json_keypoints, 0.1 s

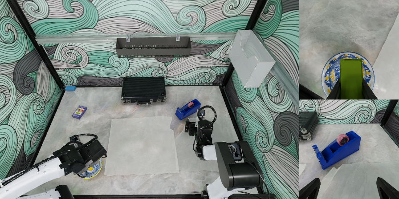R 386 -311 93, 91 -10 -41, -9 -100 4, 93. L 170 239 123, 45 25 -86, 49 -87 0, 31. Camera -131 -61 896, 65 1 -76, 0 -100 -1
{"right": {"points": [277.6, -299.7, 141.9, 391.4, -255.0, 90.6, 381.5, -367.5, 94.9]}, "left": {"points": [116.8, 209.7, 226.3, 182.9, 216.8, 123.1, 157.9, 261.6, 122.9]}}

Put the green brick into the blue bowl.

{"right": {"points": [277.6, -299.8, 141.9, 391.4, -255.1, 90.7, 381.4, -367.6, 95.0]}, "left": {"points": [105.1, 207.1, 210.9, 166.2, 230.8, 109.9, 156.3, 248.2, 110.0]}}
